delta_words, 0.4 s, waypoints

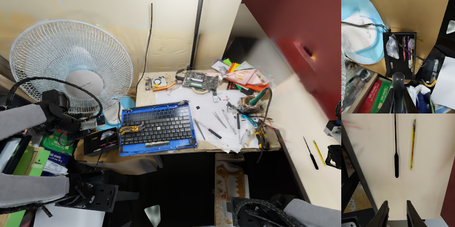R 514 500 94, 20 98 -2, 98 -20 -6, 27. L -390 578 251, 2 98 18, 28 17 -94, 14. Camera 590, -3 86 50, 100 4 0

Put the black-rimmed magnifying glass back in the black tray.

R right 0 open 1 L right 20 down 133 away 29 tipaway 3 cw 1 close 14
